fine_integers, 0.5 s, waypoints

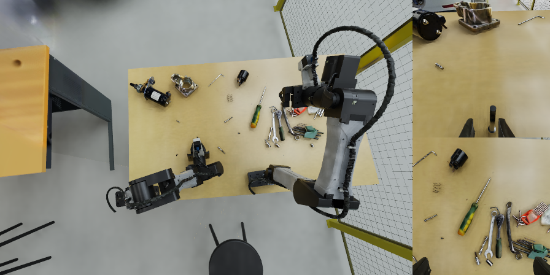R 282 -356 323, 48 0 -87, 0 -100 0, 93. L 218 7 32, 95 1 -31, 0 -100 -3, 24. Camera 62 -18 915, 18 -3 -98, -14 -99 0
28214,-35557,32334,30382,-11,7848,9320,21807,718,3204,-25174,250,-18333,2375

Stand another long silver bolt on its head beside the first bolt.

28208,-35553,32337,30383,-9,7847,9320,17929,-2334,5139,-28383,6132,-15820,2360
